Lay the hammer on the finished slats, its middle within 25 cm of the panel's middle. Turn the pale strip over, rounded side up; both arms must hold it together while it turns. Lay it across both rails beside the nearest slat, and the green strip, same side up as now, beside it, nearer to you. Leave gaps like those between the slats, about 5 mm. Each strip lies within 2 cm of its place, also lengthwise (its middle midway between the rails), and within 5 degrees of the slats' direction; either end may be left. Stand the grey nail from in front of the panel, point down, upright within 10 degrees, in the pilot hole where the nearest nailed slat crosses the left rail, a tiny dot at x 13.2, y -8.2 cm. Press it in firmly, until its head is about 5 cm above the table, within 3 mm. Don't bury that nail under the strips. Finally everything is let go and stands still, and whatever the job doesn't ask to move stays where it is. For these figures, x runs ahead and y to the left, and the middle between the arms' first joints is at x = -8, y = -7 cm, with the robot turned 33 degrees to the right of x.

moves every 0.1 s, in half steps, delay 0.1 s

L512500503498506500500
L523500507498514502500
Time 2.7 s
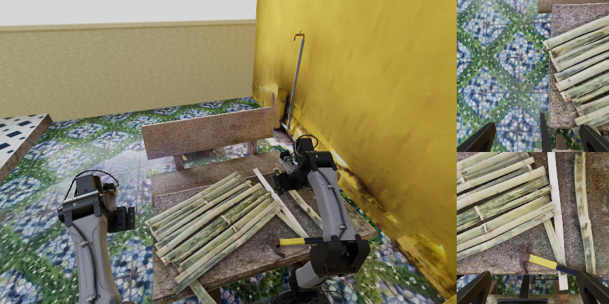C536 R558651397487588545596500527092 L411652356485588545596502527092

L551502511494528501493
L573504516492540503493
L587506517488546503491
L589508513487548505494
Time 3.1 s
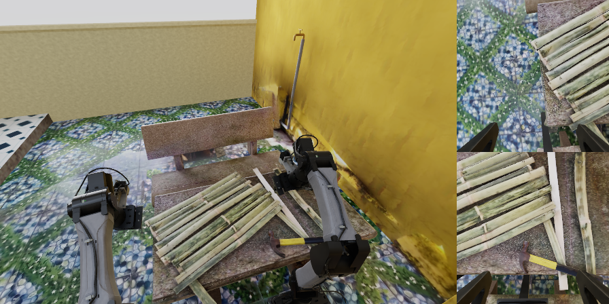C536 R558651397487588545596500527092 L419653359491589545599503513085

L562504505489534505500
L560502504491534505494
L566504505493536505494
L560504506493532505500
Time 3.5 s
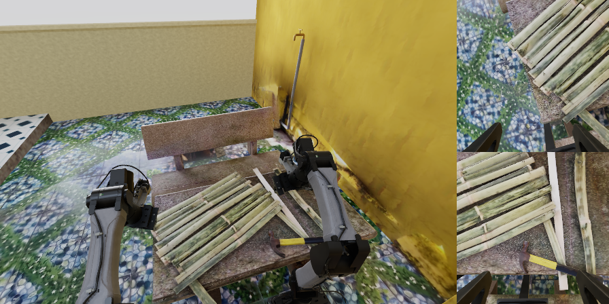C536 R557651397487588545596500527092 L431656362500591541600504492077

L566506507493536505494
L567512509491536505494
L563510509493534505500
L565512509493534505494
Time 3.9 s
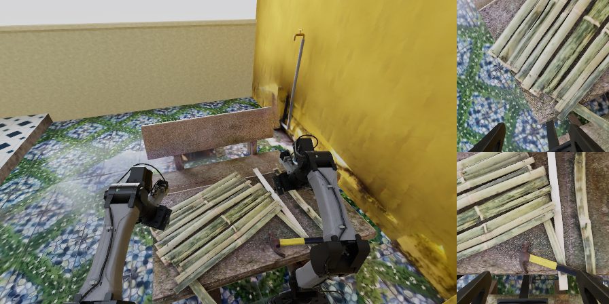C536 R557651397487588545596500527092 L443658365506593537596505473070

L567512511495536506494
L565512511497534506500
L569516515497536506494
L570518520500536504494
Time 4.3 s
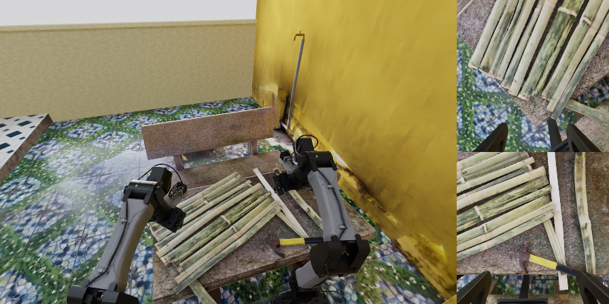C536 R557651397487588545596500527092 L454662366511594531590504456064

L568518521500534504500
L570522521500536504494
L574524522502536504494
L574522522502536504500
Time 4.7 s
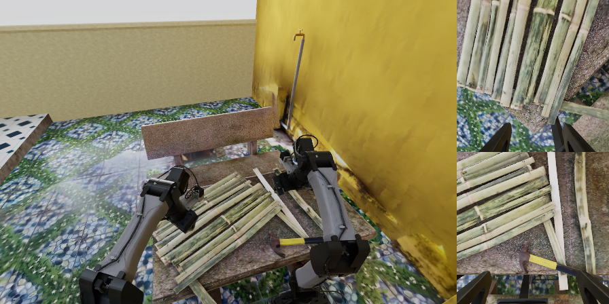C536 R557651397487588545596500527092 L466667368514596526580504440056

L576526520502536502494
L576528520502536502494
L576526522502536502500
L580528521502538502494
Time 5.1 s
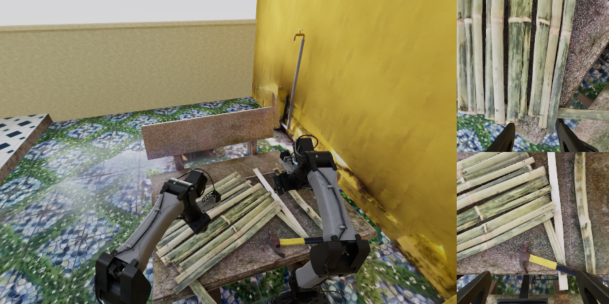C536 R557651397487588545596500527092 L477673369516597521568505427049

L582528521502538500494
L584528519502538500500
L585528517502538498495
L587530515500540498495
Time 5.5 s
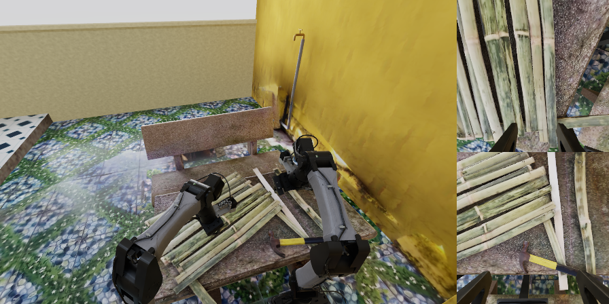C536 R557651397487588545596500527092 L489680371516597516554505416043

L587532513500540498500
L565518511500530496500
L566522507498530496494
L570524505498532496494
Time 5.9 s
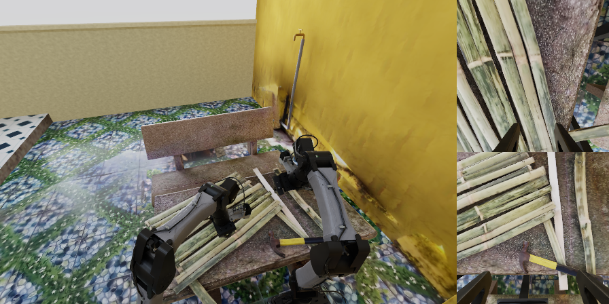C536 R557651397487588545596500527092 L500687373516598512539505408038

L582534507496536496500
L568528501496530496500
L566532499496530496494
L568530501496532496494
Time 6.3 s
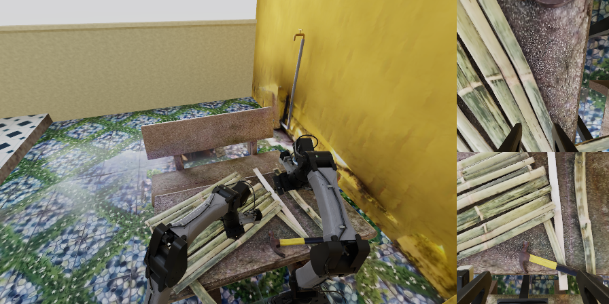C536 R557651397487588545596500527092 L509694374516598508526504403033

L580538504496536496500
L567532497494530495500
L565538493492530497494
L565538493494532497494
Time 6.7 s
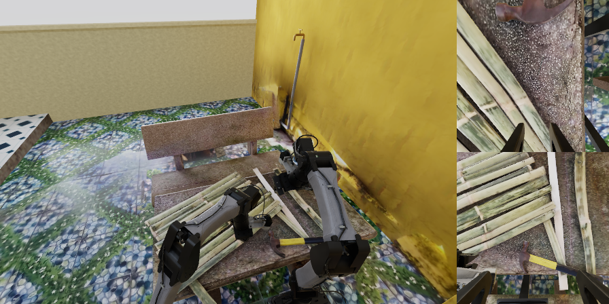C536 R558651397487588545596500527092 L519700375517598505512503401027

L573542496494534497500
L554536486492528499500
L544536485490524499500
L536532486492522499500
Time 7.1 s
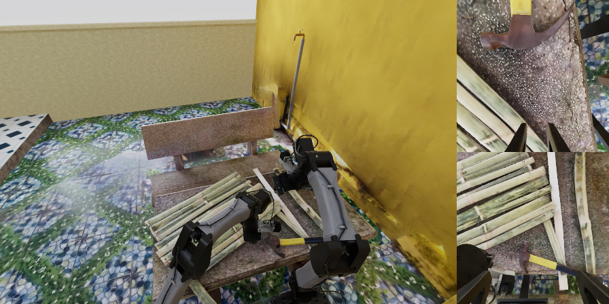C536 R558651397487588545596500527092 L528707376517599503499503400023

L537532488492520499500
L530532485490518499500
L524530482490514499495
L514526481492512499495
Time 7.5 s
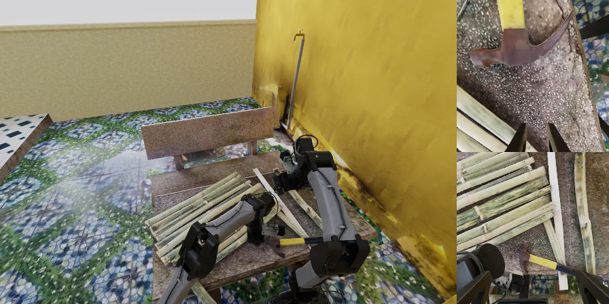C536 R558651397487588545596500527092 L532712377517599501492503400022

L512522485492508497500
L510524485492508497500
L508530483492508499500
L506534481490506501500
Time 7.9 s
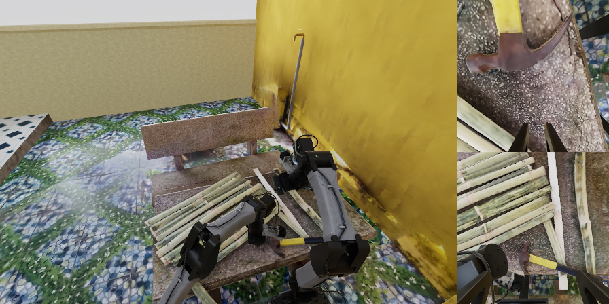C536 R558651397487588545596500527092 L533713377517598501490503401019

L504536480490506501500
L504534480490506501500
L502532478490506501500
L504526480490506501500
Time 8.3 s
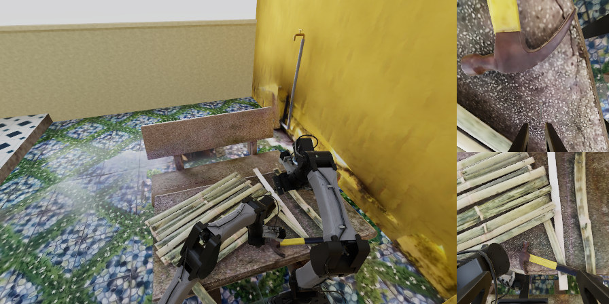C536 R558651397487588545596500527092 L533716377517598501490503401019

L504522480490506501500
L504518480490506501500
L504518480490506501500
L504518480490506501500
L504518480490506501500
L504518480490504501500
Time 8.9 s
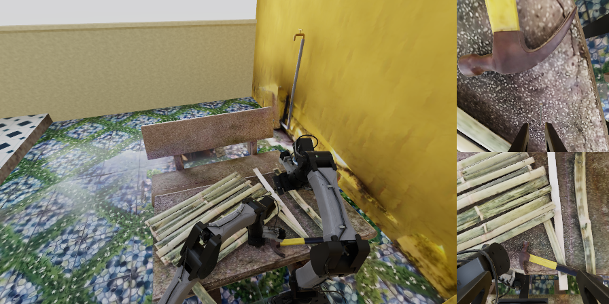C536 R558651397487588545596500527092 L533716377517598501489503401019

L504516482492504501500
L503508486494502499500
L501502490
L499502492
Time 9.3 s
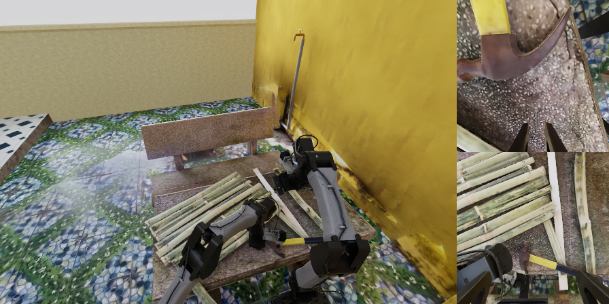C536 R558651397487588545596500527092 L534718375517598499488501401019

L499502492
L499502494
L499502494
L499502494
L499502494
L499502494
L499502494
L499502494
L499502494
L499506494
L498510496
L498518500
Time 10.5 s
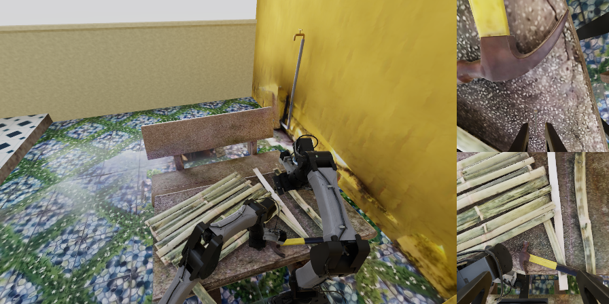C536 R558651397487588545596500527092 L534718375518598498488500401019

L498524502
L496524502
L496526502
L496526500
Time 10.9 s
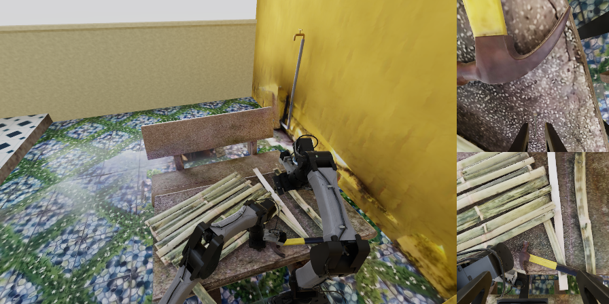C536 R558651397487588545596500527092 L534720375518598497488500401019

L498524500
L498524500
L498520500
L496518500
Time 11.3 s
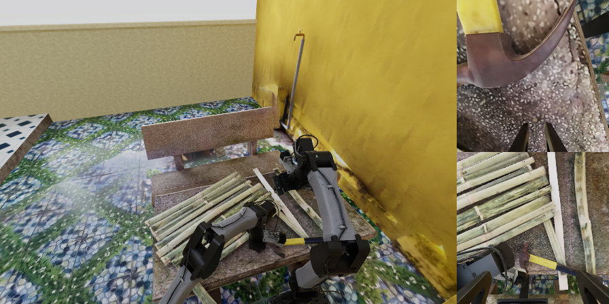C536 R558651397487588545596500527092 L535722375518598497487500401019

L496514500
L496512500
L496510500
L496510500
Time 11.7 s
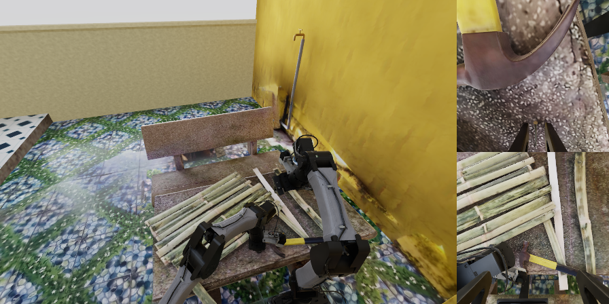C536 R558651397487588545596500527092 L535723375518598498487500401019

L496510500
L496510498
L496510498
L496508500
L494508499
L494508499
L496508500
L496508498
L496508498
L496508498
L496508500
L496508500
L496508500
L496508500
L496508500
L496508500
L496508500
L496508498
L496508498
L496508498
L496508498
L496508498
L498506500
L498504500
hold
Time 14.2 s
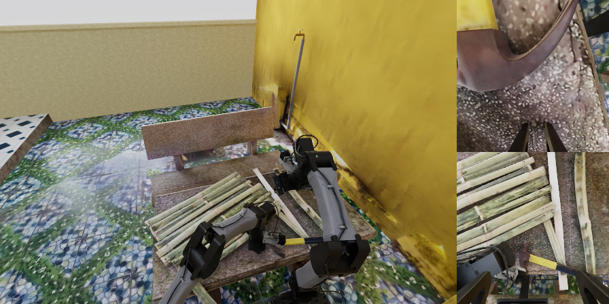C536 R558651397487588545596500527092 L534724375517598497487499401019

hold
L500504500500500500481
L500502500500500500481
L500502500500500500495
hold
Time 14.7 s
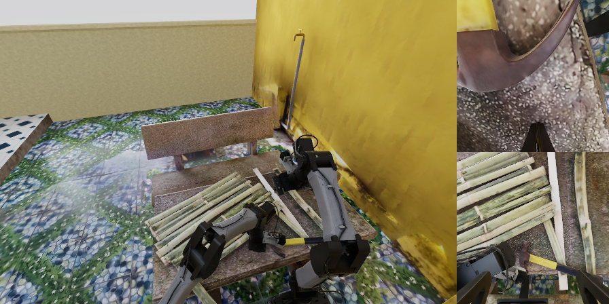C536 R558651397487588545596500527092 L534724375518598497487499401003

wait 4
L498494500
L498486498500502502499
L494476495500512500499
L492468495500520500499
L487466489500534500499
L482466484500546500499
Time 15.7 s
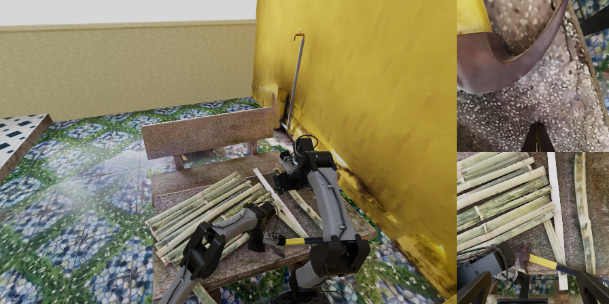C536 R558651397487588545596500527092 L534724374517598496481499402003

L478466484500552500499
L476466483500556500499
L472466483500556500499
L469464485500558498499
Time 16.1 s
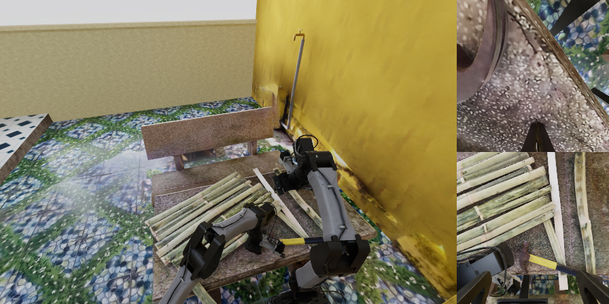C536 R558651397487588545596500527092 L533724372515598491457498410003

L467464484500558498499
L464466482500558500499
L462466478498556500499
L460468476498558502499
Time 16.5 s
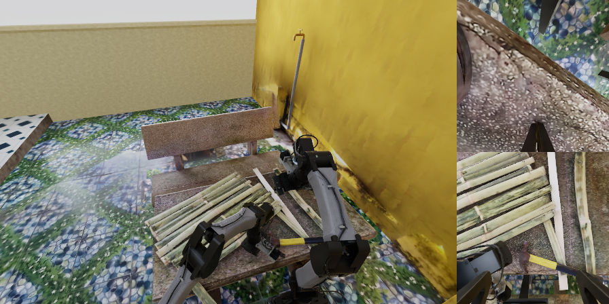C536 R558651397487588545596500527092 L531724370514598488433500425003

L455470471498556504499
L451472469495556506499
L451478469495546508499
L457482473495538508499
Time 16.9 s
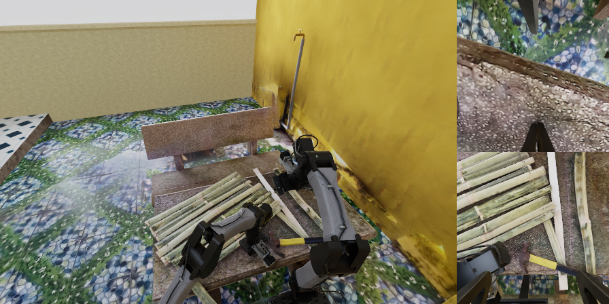C536 R558651397487588545596500527092 L529724369512598486415503447003

L458490475495524510499
L462498480495512510499
L464500482493506511499
L465504484493502511499
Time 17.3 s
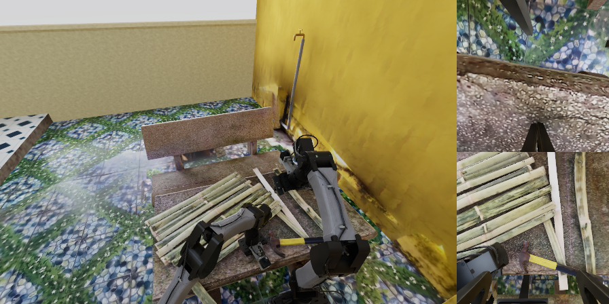C536 R558651397487588545596500527092 L528724368512598485409504458003

L467504484493500511499
L467504484493498511498
L467504484493498511517
L467502484493498511517
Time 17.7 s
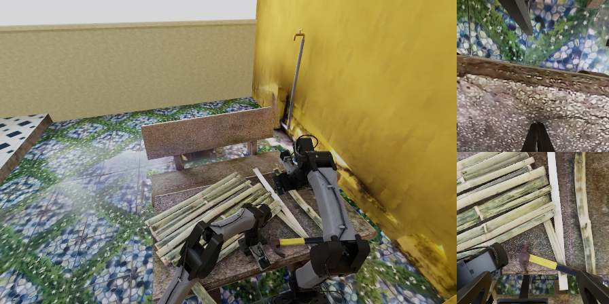C536 R558651397487588545596500527092 L528724368512598485409505459004

L465504484493498513512
L462504482490498515500
L462504482490498515500
L462504482490498515500
R502506500498494496500 L462496482490498515500
R502512498497490492500 L462488482490498515500
R504528496494478483500 L462476480496498518500
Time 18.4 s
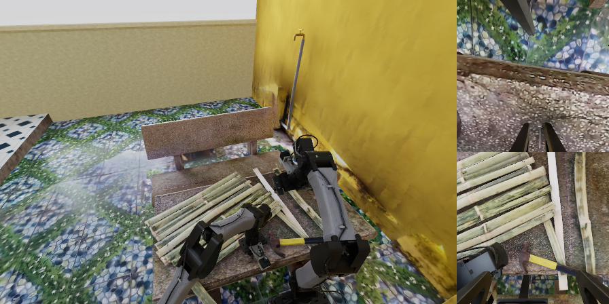C536 R558651397487588545596500528092 L528724368513598486409506459018

R507544495488468477500 L462462480502498520500
R513556493485460472494 L469456487520498522500
R513558493485456468494 L479450490534496524500
R515566492485452468494 L485448492546496525500
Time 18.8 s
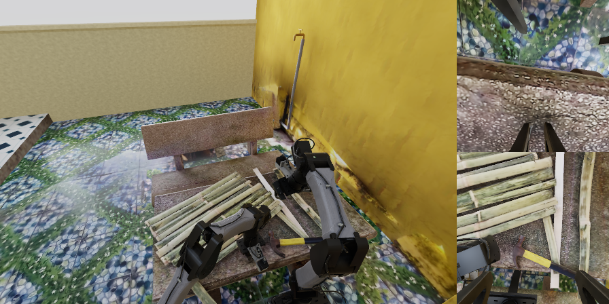C536 R558656396489591539591493541088 L524724366505599486409499459018

R515568490485450468500 L500444502556496522500
R513568491485448470500 L504444517562496519500
R513566493487448470500 L505444525565494515500
R513570491487448472495 L505446531563492513500
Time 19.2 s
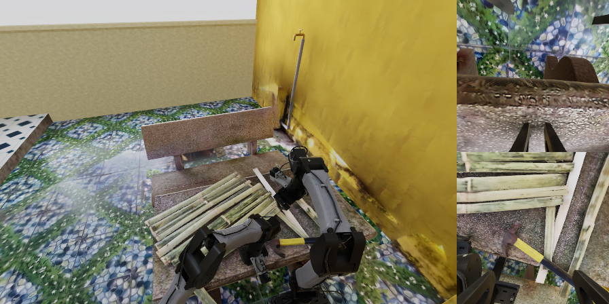C536 R560667393493596528578487561084 L523723361490599504408492462018

R513574489487446472495 L505446531561492510500
R513576487487446474494 L505448531557492508500
R514576485486446476500 L507450529556494506500
R514576483486446478500 L507452529552494505500
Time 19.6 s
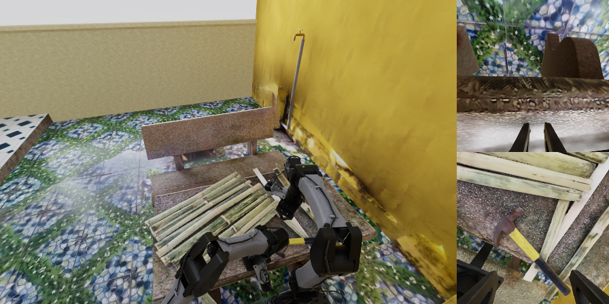C536 R561679390498598518559486579077 L523723361481595524408492461018

R514576481486444478500 L507454527548494503500
R512574481486446480495 L507454527540494500500
R512574481486448482495 L505456525534494498500
R512568483486452484495 L506456523529494495500
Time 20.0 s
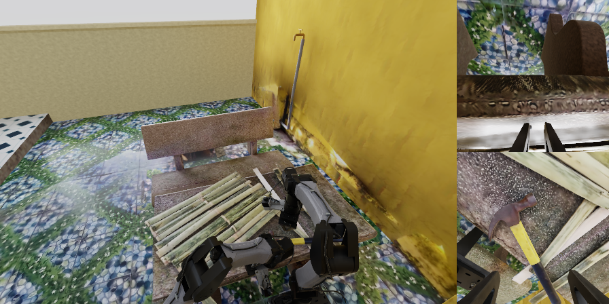C536 R563692387503599510537489592073 L523723361476589538408492461018

R512562483487458487500 L506456521523496494500
R509544489489468489500 L508456519519496494500
R507538489491472491500 L508456517517496494500
R507536489489476491500 L508456517517496494500
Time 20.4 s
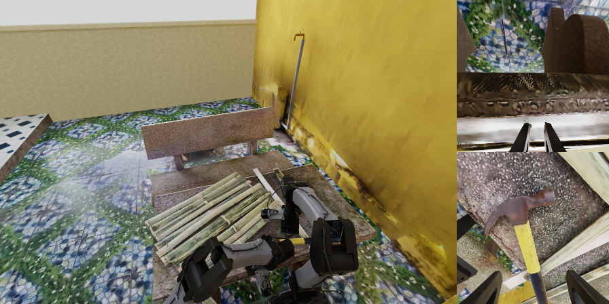C536 R564700385506600507519492598070 L523723362475588541409493460018

R508538485489478493500 L508456517517496494500
R506534485487480493494 L508456515517496494500
R506528485489482493494 L508456515517498494500
R506526485489484493500 L508456517517498494500
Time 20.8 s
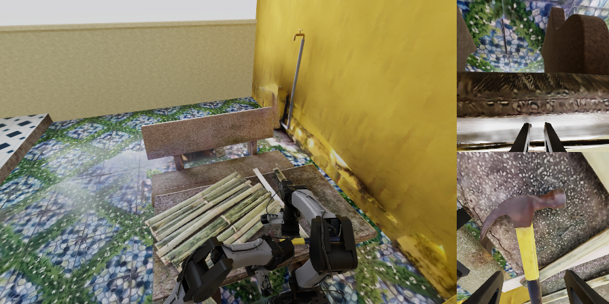C536 R565705384508600505510494599066 L523723362475588541409493459018

R506526483488486495500 L508456515517498494500
R506522483488488495500 L508456515517498494500
R506520483488490495500 L508456515517498494500
R506522483488490495500 L508456515517498494500
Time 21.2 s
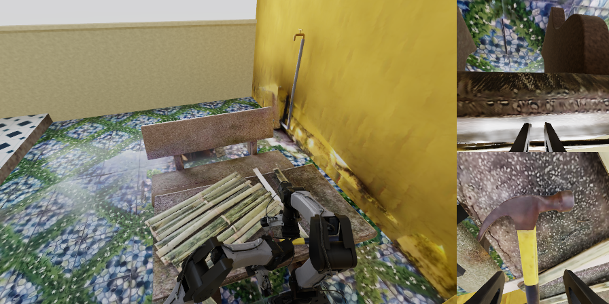C536 R565707384508600504505496600064 L523723362475588541409493459018

R506518483490492495500 L508456515517498494500
R506516483490492495500 L509458513515498494500
R504510484490494495500 L509462511511498493500
R504508484490496495500 L507472509509498495500
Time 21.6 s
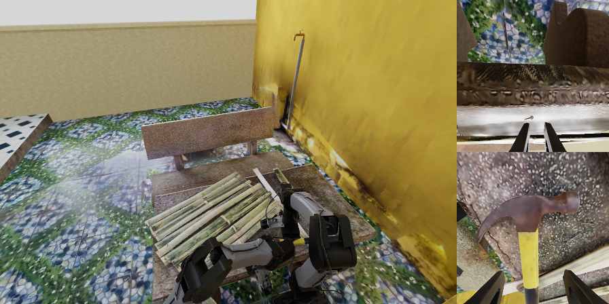C536 R565709384509600503503496600064 L523720363475586545409495459018

R504508484490496497500 L505482507504498496500
R504508484490496497500 L506486505
R504508484490496497500 L506486505
R504508484490496497500 L508486505
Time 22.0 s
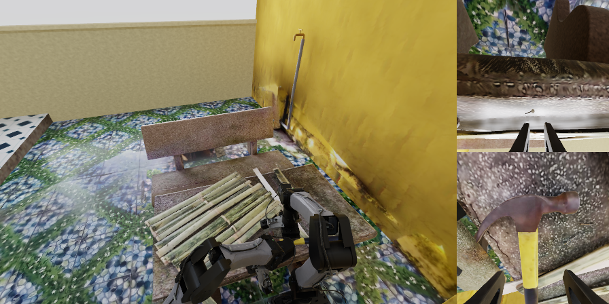C536 R565709384509600503502496600064 L523719363475585546409496458018

R504508484490498497500 L506486505
R504508484490498497500 L506486505
R504508484490498497500 L506486505
R504508484490498497500 L506486505
R504508484490498497500 L508486505
R504506484492498497500 L508486505
R504504484494498497500 L506486505
R503502486494498497500 L508486505
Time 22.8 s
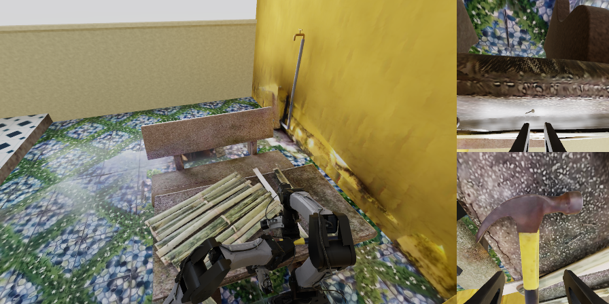C536 R565709383510600502502498600064 L523719363475585546409497458018

R501502488494498497500 L508486505
R501500488 L506486505
R501500488 L506486505
R501500488 L506486505
R501500488 L506486505
R501500488 L506486505
R501500488 L506486505
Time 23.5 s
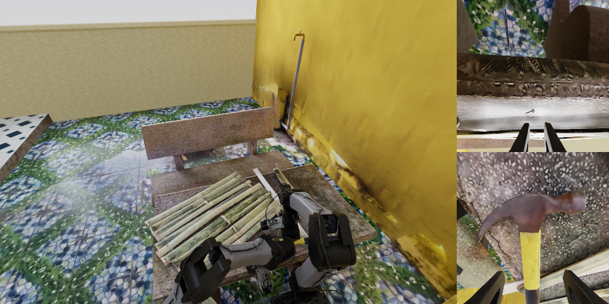C536 R566710383510599502502498600064 L523719364476585546409497458018

R501500490 L504488502
R501500492 L502494500
R501500494 L498498500
hold
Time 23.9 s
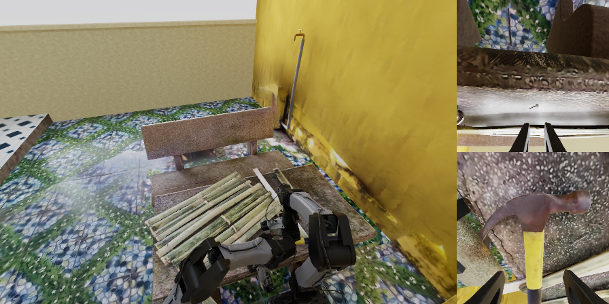C536 R566710382511599500501500600064 L524718364477585547409499458018

hold
L498502500500506500500
L498504502500512500500
L495510506500524500500
L493520507500536502500
R500508500 L495530508498542504500
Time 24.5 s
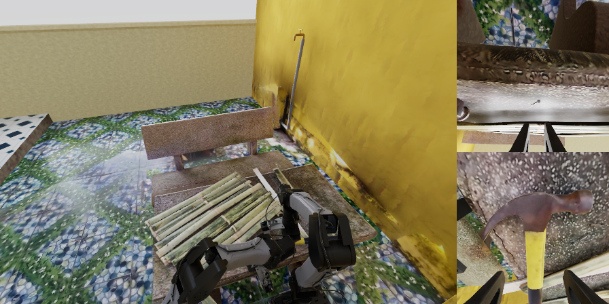C536 R566710382511599500501500600064 L524716364481585549407500463018

R502518502 L501532512498544502500
R502532504 L504530515498534500500
R503540510 L505530511496524498500
R502536518508500501500 L507528507496516498500
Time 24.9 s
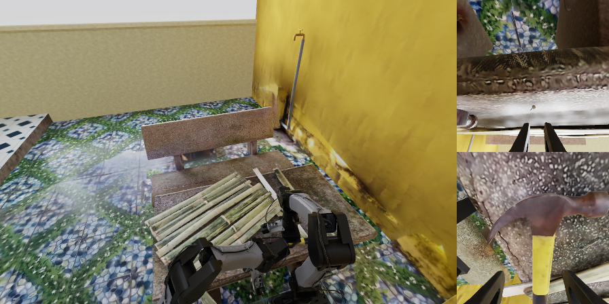C536 R566713379511599496501504600064 L523719365487584553402498479018

R501530526512500501500 L504528500494510497500
R501526528512500501500 L500528498494506497500
R501524528512500501500 L498530498494506499500
R501522526510502501500 L496530496492504499500
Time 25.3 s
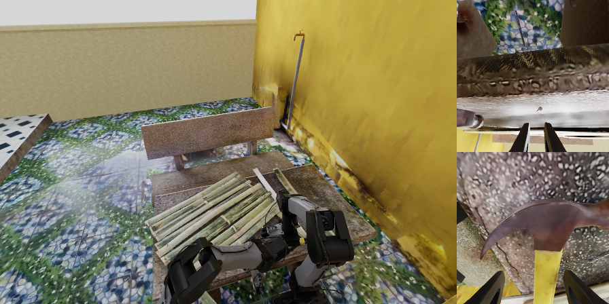C536 R566717379511599495500505600064 L524719366490584554401499483018

R499518524510502501500 L494530495492504499500
R499518524510502501500 L494532495492504501500
R500518522510502501500 L492534495492504501500
R502514520510502501500 L492534495492504501500
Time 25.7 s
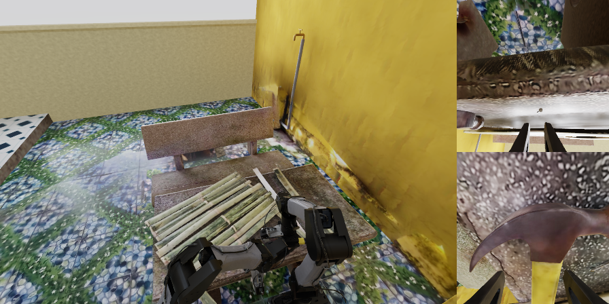C536 R566720379511599496499504600064 L524719366490584554401499483018

R502508520510502501500 L492534495492504501500
R502504520510502501500 L492532495492504501500
R500502520510502501500 L492532495492502501500
R500502520508502501500 L490532495492502501500
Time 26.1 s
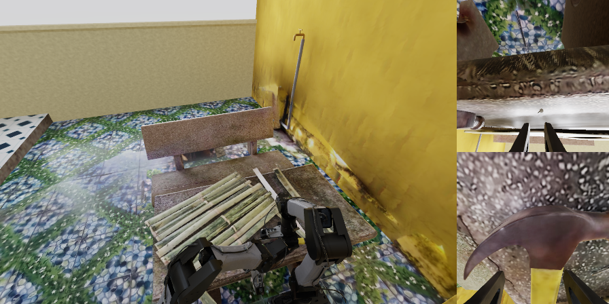C536 R566721380511599496499504600064 L524720366491583554401500484018

R500502518508502501500 L491532493492502501500
R502502518508502501500 L491532493492502501500
R502502518508502501500 L490532495492502501500
R502502518508502501500 L492532495492502501500
R500502518508502501500 L492530495492502501500
R500502518508502501500 L492530495492502501500
R500502516506502501500 L492530495492502501500
R501502514506502501500 L492530495492502501500
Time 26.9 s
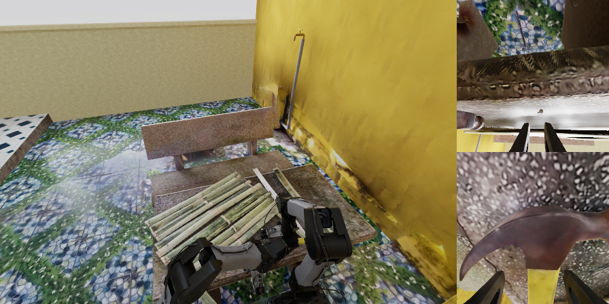C536 R566721380511599497499503600064 L524720366491583554401500484018

R501502512 L492530495492502501500
R501500512506502501500 L492528495492502501500
R501500512 L492528495494502501500
R501500512 L492528495494502503500
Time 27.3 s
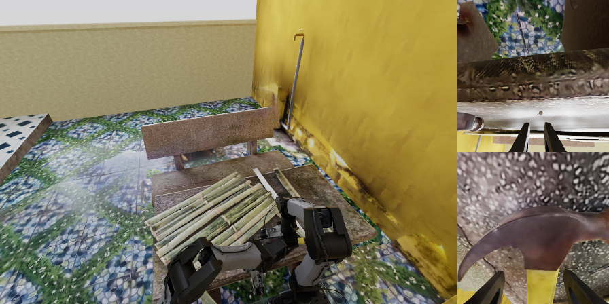C536 R566722381511599498499503600064 L524720366491584554401500484018

R501500512 L492526495494502503500
R501500512 L492524497494502503500
R501500512 L494524497494502501500
R501500510 L494524497494502501500
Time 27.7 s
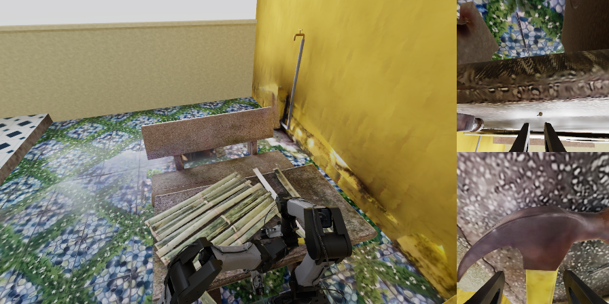C536 R566722381511599498499502600064 L524721366491584554401500484018

R501500508 L494524497494502501500
R502500504 L494524497494502501500
L494524497494502501500
L494524497494502503500
